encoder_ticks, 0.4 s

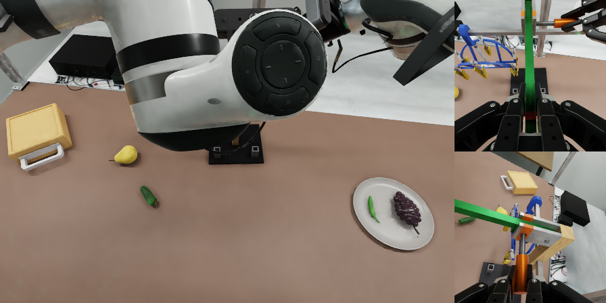R joints 19 35 10 -57 37 121 -96, 705 -43 483, 16 74 -65, 89 17 41, 17. L joints -42 19 -18 -78 53 110 -80, 553 8 497, 73 11 -67, 15 -99 1, 13. Camera 147 -15 839, 56 9 -82, 15 -99 0
2263,2447,2159,1397,2472,3427,952,17,1566,2269,1844,1164,2655,3305,1135,13

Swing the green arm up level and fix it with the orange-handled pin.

2280,2465,2159,1421,2462,3435,969,0,1564,2265,1845,1156,2660,3302,1127,0
